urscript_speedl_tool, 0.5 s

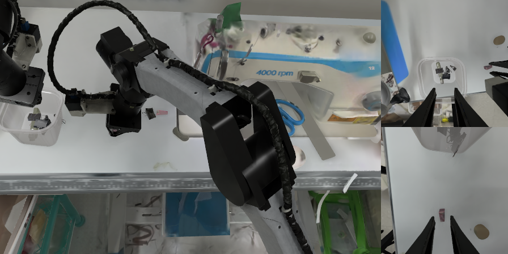R -109 663 389, -35 94 -1, -8 -2 100, 30. L -264 567 389, 0 96 29, 99 4 -14, 34. Camera 691, 7 86 51, 100 -9 0

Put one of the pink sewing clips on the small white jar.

speedl(in_tool([-0.002, -0.001, 0.006, 0.01, -0.01, 0.01]), a=5) # right
rq_move(176) # right
speedl(in_tool([0.000, 0.000, 0.000, 0.00, 0.00, 0.00]), a=5) # left
rq_move(164) # left
